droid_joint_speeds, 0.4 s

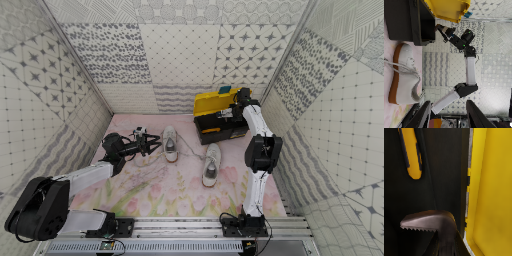R joints -2 128 124 -51 -7 -100, 571 -311 178, 56 10 -82, 81 12 57, 18. L joints -11 83 36 44 59 -88, 328 101 242, 35 -94 -2, 4 -1 100, 47. Camera -43 -61 800, 63 -1 -78, 0 -100 1

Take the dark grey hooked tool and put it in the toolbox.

[0.01, 0.04, 0.01, 0.09, 0.03, -0.06, 1.00, 0.00, 0.00, 0.00, 0.00, 0.00, 0.00, 0.47]
